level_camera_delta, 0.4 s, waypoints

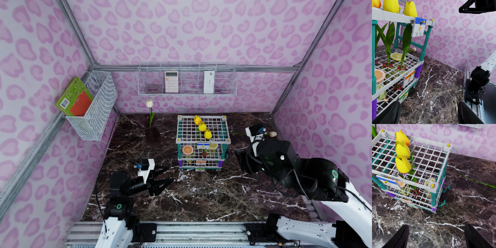R 206 506 290, -25 61 76, 95 1 30, 63. L -81 641 258, 93 2 35, 35 -27 -90, 63. Camera 886, -1 77 63, 100 1 0

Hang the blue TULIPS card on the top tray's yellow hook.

R495502501500498500501 L500500499500501500501
